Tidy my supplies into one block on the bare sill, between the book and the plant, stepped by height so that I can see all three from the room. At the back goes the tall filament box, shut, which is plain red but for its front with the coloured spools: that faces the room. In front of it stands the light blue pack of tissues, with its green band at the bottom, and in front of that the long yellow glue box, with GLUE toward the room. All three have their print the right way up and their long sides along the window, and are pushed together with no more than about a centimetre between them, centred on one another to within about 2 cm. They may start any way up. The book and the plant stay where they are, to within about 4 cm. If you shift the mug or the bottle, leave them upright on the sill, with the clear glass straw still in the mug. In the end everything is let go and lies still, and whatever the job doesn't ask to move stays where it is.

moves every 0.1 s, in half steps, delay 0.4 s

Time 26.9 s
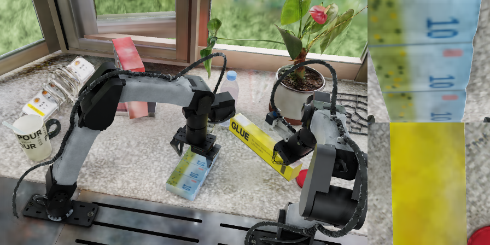C543 R571677411475591532582503557034 L511686416500600498588499453093

R497496505 L494502503
R500500502 L494502501
L496502501
L496502499
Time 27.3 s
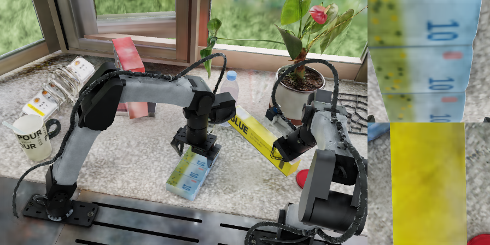C543 R570674413472588538582501558034 L511687416500600498589499454093

L496502499
L496502499
L498502498
hold
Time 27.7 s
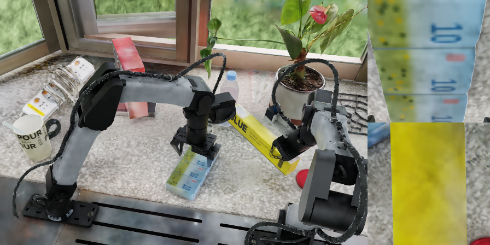C543 R569674414471587539581501558034 L511687416500600500589500455093

hold
hold
hold
L498504502497500494500
